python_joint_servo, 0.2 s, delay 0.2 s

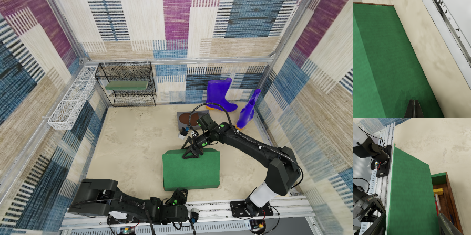R joints 36 94 76 -44 -50 -29, 231 19 190, -21 79 -57, 92 -3 -38, 60. L joints -97 77 19 10 -43 55, 81 18 47, 61 -57 -55, -39 39 -83, 0. Camera -104 67 878, 63 -2 -77, -4 -100 -1
right.servo_j([0.626, 1.638, 1.320, -0.766, -0.871, -0.497])
right.gripper.move(0.060)
left.servo_j([-1.686, 1.346, 0.337, 0.175, -0.745, 0.956])
left.gripper.move(0.000)

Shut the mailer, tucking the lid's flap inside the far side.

right.servo_j([0.618, 1.690, 1.239, -0.667, -0.898, -0.494])
right.gripper.move(0.056)
left.servo_j([-1.660, 1.379, 0.358, 0.199, -0.752, 0.962])
